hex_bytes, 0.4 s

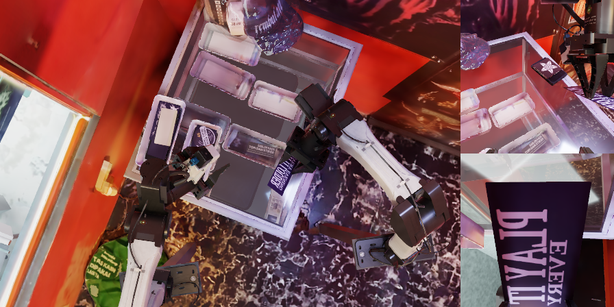R 140 1200 83, -47 77 -44, 79 16 -59, 37. L -29 1110 94, 75 40 53, 60 -9 -79, 55. Camera 1333, 0 100 9, 100 0 0

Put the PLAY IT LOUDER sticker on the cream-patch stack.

7B27497898C36DD9289C589683083D70DA0C8EB649
